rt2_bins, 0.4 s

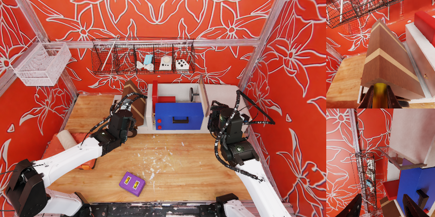R 334 -261 326, 96 1 -28, -28 -1 -96, 62. L 386 139 242, 93 11 -35, -1 -95 -32, 18. Camera -127 -54 874, 65 1 -76, 0 -100 -1

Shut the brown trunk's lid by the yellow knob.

0 128 128 128 128 128 128 82 129 153 116 74 126 126 221
